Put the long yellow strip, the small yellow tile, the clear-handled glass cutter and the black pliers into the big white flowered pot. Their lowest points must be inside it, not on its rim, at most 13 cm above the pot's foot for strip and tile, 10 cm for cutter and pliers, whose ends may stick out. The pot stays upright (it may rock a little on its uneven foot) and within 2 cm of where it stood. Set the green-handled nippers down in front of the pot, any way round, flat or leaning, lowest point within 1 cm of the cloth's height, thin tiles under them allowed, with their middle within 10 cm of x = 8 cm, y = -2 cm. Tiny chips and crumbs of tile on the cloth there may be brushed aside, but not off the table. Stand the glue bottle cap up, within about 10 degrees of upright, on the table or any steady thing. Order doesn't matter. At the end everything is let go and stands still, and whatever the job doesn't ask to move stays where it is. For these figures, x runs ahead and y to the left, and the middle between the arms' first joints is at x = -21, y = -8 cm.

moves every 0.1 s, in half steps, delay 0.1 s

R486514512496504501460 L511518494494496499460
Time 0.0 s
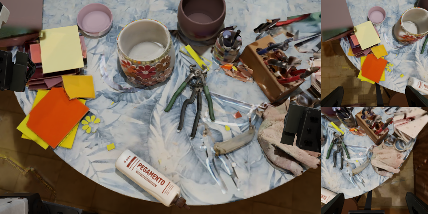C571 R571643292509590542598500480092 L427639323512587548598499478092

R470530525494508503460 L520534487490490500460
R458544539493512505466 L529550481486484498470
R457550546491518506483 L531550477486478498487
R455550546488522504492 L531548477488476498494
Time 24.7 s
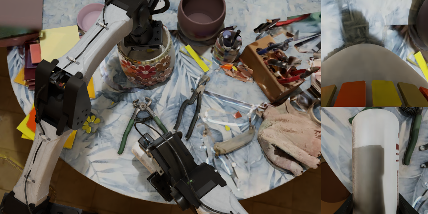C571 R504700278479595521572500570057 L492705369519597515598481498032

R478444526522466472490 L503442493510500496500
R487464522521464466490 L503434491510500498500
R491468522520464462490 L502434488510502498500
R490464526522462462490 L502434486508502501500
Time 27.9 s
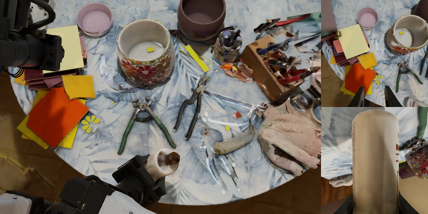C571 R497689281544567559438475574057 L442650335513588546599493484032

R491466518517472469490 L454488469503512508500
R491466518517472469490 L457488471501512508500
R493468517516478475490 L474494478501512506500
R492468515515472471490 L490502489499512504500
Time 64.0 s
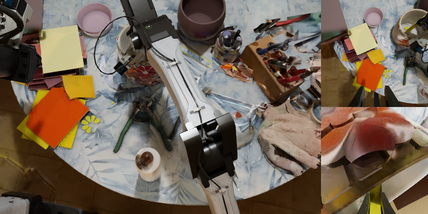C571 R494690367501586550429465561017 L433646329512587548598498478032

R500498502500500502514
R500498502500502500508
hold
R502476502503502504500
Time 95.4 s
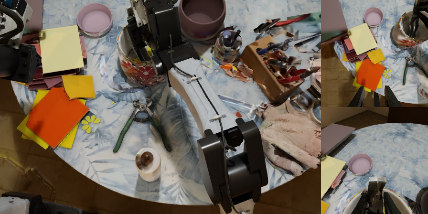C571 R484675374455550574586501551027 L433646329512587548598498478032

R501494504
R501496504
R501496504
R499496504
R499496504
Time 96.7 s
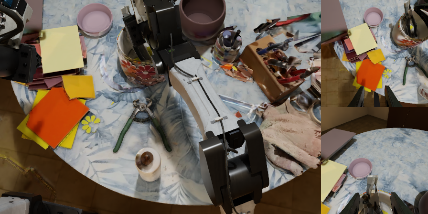C571 R484671375455547576586500551047 L433646329512587548598498478032

R513504480
R517494471
R520496462493500497500
R521496458491500497500
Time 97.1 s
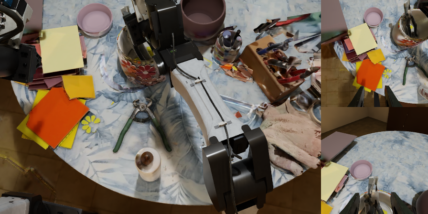C571 R484666372454545577586500551048 L433646329512587548598498478032

R525498457489500496500
R531488452489500496500
R534476450491500495500
R536470435493500497500
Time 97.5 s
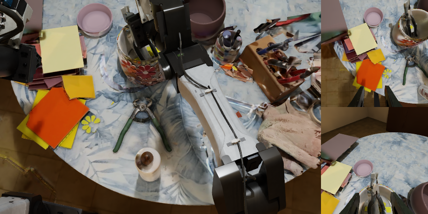C571 R488657366455546576586500551048 L433646329512587548598498478032

R536470423493498497500
R536476413491498495500
R538480413491498495500
R525504443491498495500
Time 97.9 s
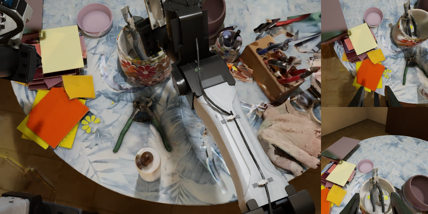C571 R494644353455545577586500550048 L433646329512587548598498478032

R514530473489498496500
R503558495485496494500
R502572502483496495500
R501568504485498494500
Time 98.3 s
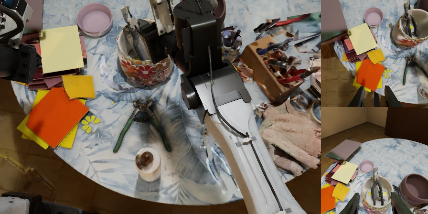C571 R496637347455543578586499550048 L433646329512587548598498478032

R501568504485498494500
R499554504487498496500
R499542506491498497500
R499532504493498497500
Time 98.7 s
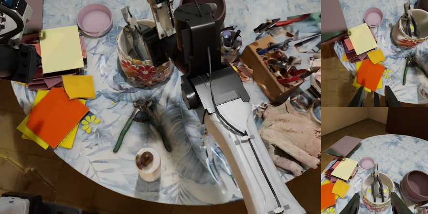C571 R496642347455546576586500551048 L433646329512587548598498478032

R499520504
R498504502
hold
hold
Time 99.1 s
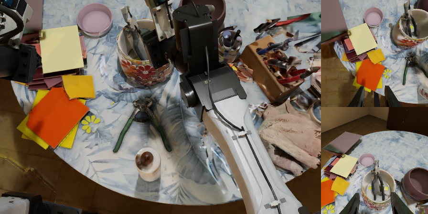C571 R496646348455549575586500552048 L433646329512587548598498478032

hold
hold
hold
hold
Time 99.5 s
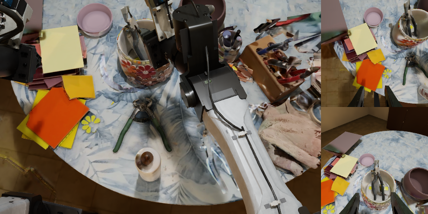C571 R496646348455549575586500552048 L433646329512587548598498478032

hold
hold
hold
hold
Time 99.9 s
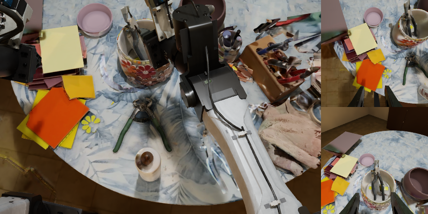C571 R496646348455549575586500552048 L433646329512587548598498478032

hold
hold
hold
hold
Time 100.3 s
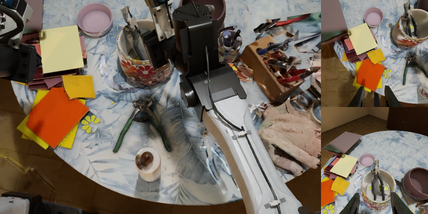C571 R496646348455549575586500552048 L433646329512587548598498478032

done
